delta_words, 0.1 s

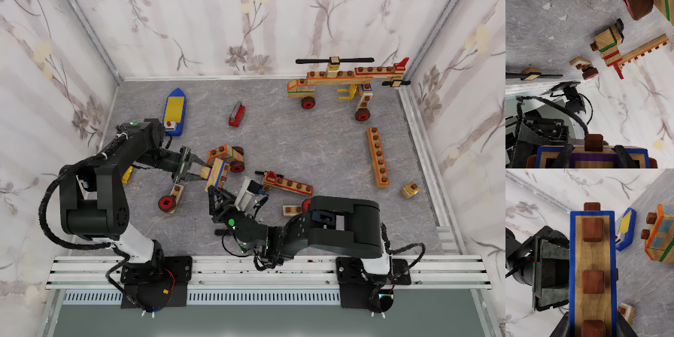R -120 729 317, -56 1 83, 43 86 28, 31. L -145 731 373, 88 47 -10, 33 -44 84, 31. Camera 879, -2 88 47, 100 2 0

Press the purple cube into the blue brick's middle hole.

R left 5 down 6 near 6 ccw 2 tipright 2 close 31 L right 15 up 10 near 14 tipnear 5 tipright 7 close 31
